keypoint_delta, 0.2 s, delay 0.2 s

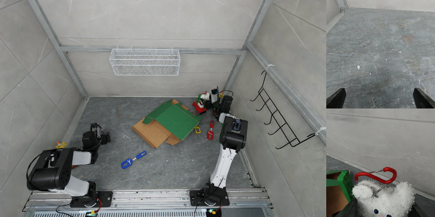R 321 730 727, -45 20 87, 89 -2 46, 61. L -388 820 480, -12 47 87, 99 0 14, 94. Camera 876, 2 76 65, 100 -2 0

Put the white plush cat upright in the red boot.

R498522497505501502496505497 L500500500
